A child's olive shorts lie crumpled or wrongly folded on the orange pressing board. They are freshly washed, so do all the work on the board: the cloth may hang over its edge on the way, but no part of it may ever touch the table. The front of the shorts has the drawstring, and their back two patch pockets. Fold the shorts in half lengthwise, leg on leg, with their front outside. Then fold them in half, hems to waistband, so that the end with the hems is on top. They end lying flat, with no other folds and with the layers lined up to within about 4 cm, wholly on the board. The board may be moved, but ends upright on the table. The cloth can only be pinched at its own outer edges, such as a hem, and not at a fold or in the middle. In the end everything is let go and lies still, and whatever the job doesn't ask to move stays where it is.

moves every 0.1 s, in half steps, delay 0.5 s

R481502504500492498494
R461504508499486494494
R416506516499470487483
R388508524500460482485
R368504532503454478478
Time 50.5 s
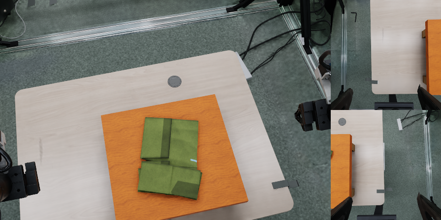C564 R591692344490589545598500522092 L416693305489588546598502519092

R365494537509454477484
R364494541511454478480
R362498541511454478487
R362508541513452478487
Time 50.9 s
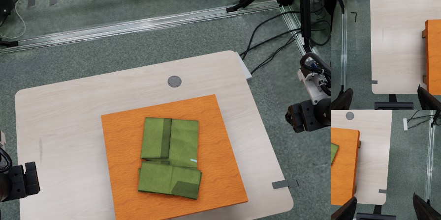C564 R578696345486591539592497540073 L416693305489588546598502519092

R362518539513448478492
R365530537513448478494
R364536539515446481500
R365546535515446481500
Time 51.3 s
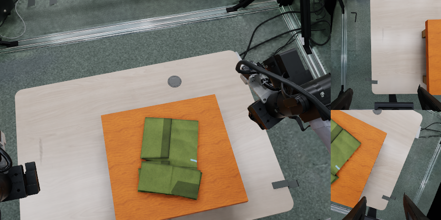C564 R553698350486593534575488565046 L416693305489588546598502519092

R365548535515444481500
R369554534514446483500
R374562533514446483500
R398562526513456487500
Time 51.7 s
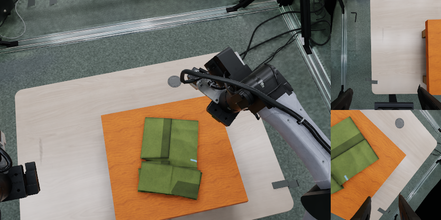C564 R526708355487594532548478585037 L416693305489588546598502519092

R419560521513464489500
R445538516512474494500
R460522516511480498500
R475502513508488500500
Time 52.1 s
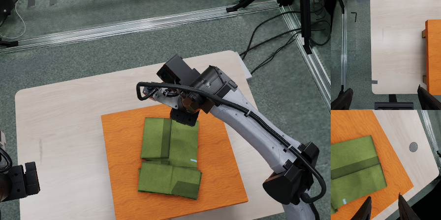C564 R507718359487594531524473593037 L416693305489588546598502519092

R484496509506492499500
R488494506506496501500
R491494502504496501500
R491494502
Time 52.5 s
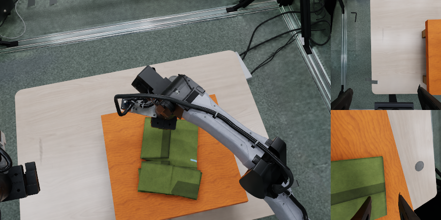C564 R497729361487594531508470595037 L416693305489588546598502519092

R491494502
R491492502
R493494503
R495496503
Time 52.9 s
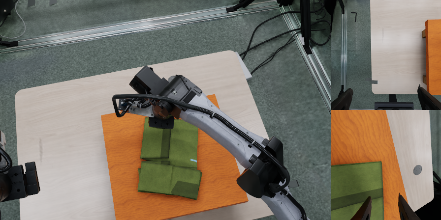C564 R496730362487594532506469595037 L416693305489588546598502519092

hold
hold
hold
hold
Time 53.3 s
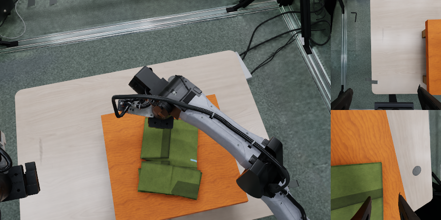C564 R495729362486593533505467594037 L416693305489588546598502519092

R500506500
R500512498
R502518498
R508522494499502496500
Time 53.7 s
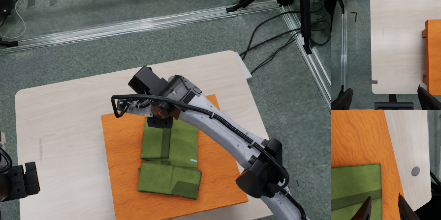C564 R495729362486593533505467594037 L416693305489588546598502519092

R508512494
R508506494
R510504492
R510500492
R510488492
R508478494
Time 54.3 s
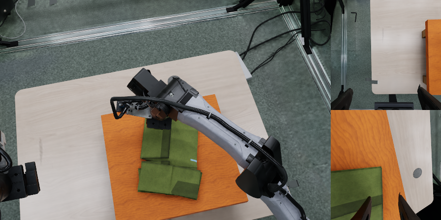C564 R494733363487593533505467594037 L416693305489588546598502519092

R508478494
R508484492
R510488492
R510490492
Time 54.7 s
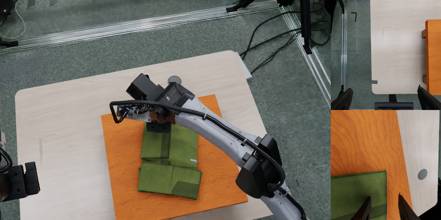C564 R495739363489594532504468595037 L416693305489588546598502519092

R510496492
R510500492
R500500500
R500500500500500500500
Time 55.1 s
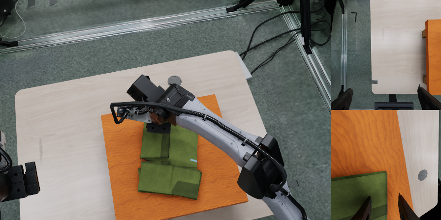C564 R494739363488593534504467594037 L416693305489588546598502519092

hold
hold
R500502498500500500489
R500502498500500500489
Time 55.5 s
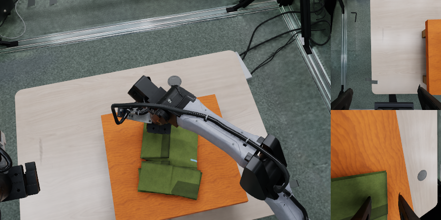C564 R494739363487593534505466594037 L416693305489588546598502519092

R502504498500500500489
R502504498500500500494
R503504497498500500477
R505504497498500498479
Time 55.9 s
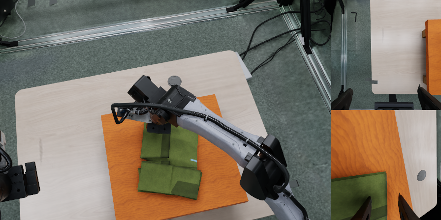C564 R494739363486593534505466594031 L416693305489588546598502519092

R503502497498500500488
R503502497498500500488
R502502498498500500488
hold
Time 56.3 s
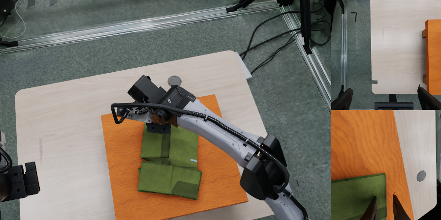C564 R494739363486593535505466594012 L416693305489588546598502519092

hold
hold
hold
R506480493504498499490
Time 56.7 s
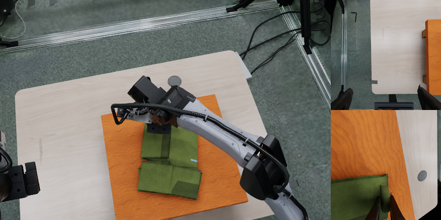C564 R494740363487593534505466594012 L416693305489588546598502519092

R509462488508494500490
R517418471516486500490
R519374459527478500490
R522334456539474501490 L504494499508504502500
R527322453545472500490 L508490500516510504500
R535328455550470495490 L519478498531520507495
R539340455554470489490 L530464494545528510495
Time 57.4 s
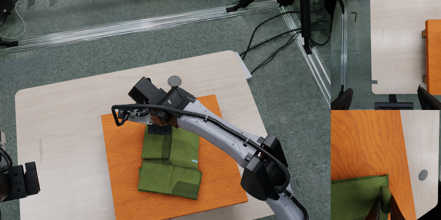C564 R496739361488593534502466594012 L416693305489588546598502519092

R538344459558470486490 L539456490555536512493
R537344463563472485490 L547454492560544514500
R538342466565474486490 L553454493562550516494
R542342468565476484490 L559456495562554518500
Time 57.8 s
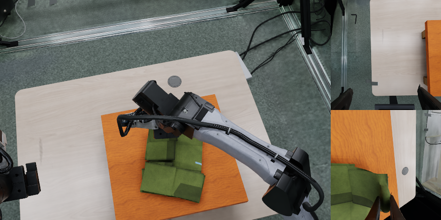C564 R499710351478583551487445583012 L417692305488583555599504515089

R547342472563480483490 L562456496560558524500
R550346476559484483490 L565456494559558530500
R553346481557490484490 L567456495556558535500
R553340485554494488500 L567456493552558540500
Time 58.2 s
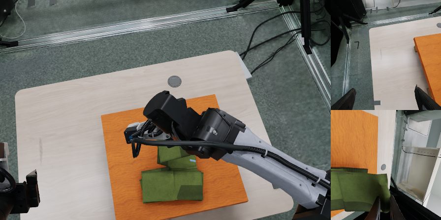C564 R501690344472569567472427563012 L420685304491562578599510503082

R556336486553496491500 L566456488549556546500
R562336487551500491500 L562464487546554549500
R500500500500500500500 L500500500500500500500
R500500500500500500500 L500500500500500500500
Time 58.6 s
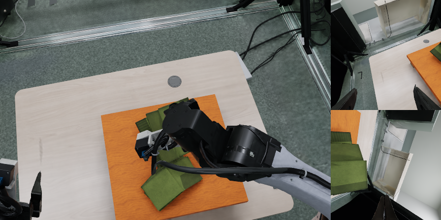C564 R506669338467550580460416536000 L426678304503531595595530487080

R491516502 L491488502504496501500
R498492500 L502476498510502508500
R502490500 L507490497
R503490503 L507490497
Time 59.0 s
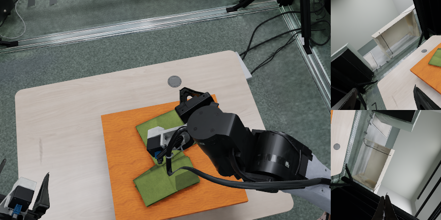C564 R511650336465534587455412516000 L432673303519512597583551477080

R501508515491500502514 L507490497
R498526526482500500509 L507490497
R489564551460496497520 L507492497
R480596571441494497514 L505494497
